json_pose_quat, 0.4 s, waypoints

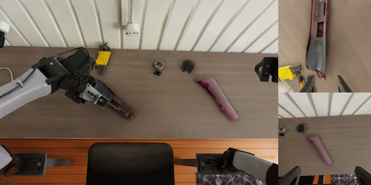R 277 -454 310, 47 -3 -88, -3 -100 1, 92. L 255 125 109, 5 -26 -96, -84 52 -18, 37. Camera 18 -13 865, 31 -6 -95, 0 -100 6
{"right": {"position": [0.277, -0.454, 0.310], "rotation": [0.011, 0.970, -0.015, 0.242], "gripper": 0.092}, "left": {"position": [0.255, 0.125, 0.109], "rotation": [0.040, 0.474, -0.870, 0.128], "gripper": 0.037}}

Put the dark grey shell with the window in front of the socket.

{"left": {"position": [0.254, 0.120, 0.112], "rotation": [0.049, 0.465, -0.874, 0.131], "gripper": 0.036}}
